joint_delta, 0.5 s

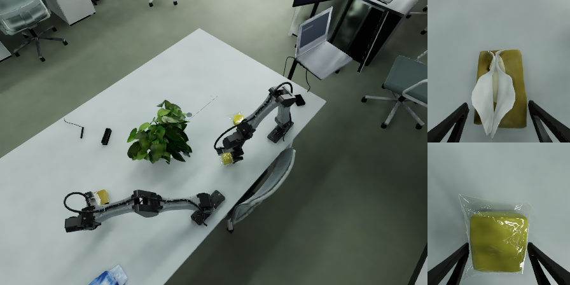R joints 74 104 63 -35 3 13, 107 22 33, 12 23 -97, 87 -49 -1, 93. L joints 56 151 141 -67 37 78, 394 722 61, 59 -21 -78, -42 -90 -8, 93. Camera -266 579 1314, 34 -37 -86, -74 -68 0

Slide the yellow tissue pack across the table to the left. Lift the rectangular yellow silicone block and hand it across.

R496544529502494508500 L483554528504499506500
